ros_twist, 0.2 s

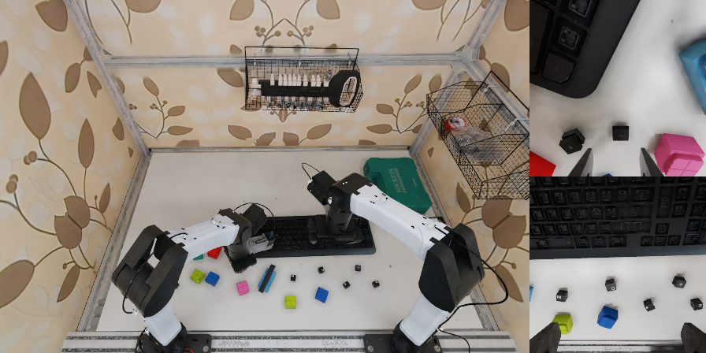R 260 -131 133, -1 0 -100, 0 -100 0, 94. L 226 136 40, -1 1 -100, -87 -50 0, 36. Camera -123 52 905, 63 1 -78, 0 -100 -1

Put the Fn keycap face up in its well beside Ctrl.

right_twist: {linear: {x: 0.000, y: 0.000, z: 0.000}, angular: {x: 0.00, y: 0.00, z: 0.00}}
right_gripper: {position: 0.094}
left_twist: {linear: {x: -0.001, y: -0.002, z: -0.001}, angular: {x: 0.00, y: 0.00, z: 0.00}}
left_gripper: {position: 0.036}
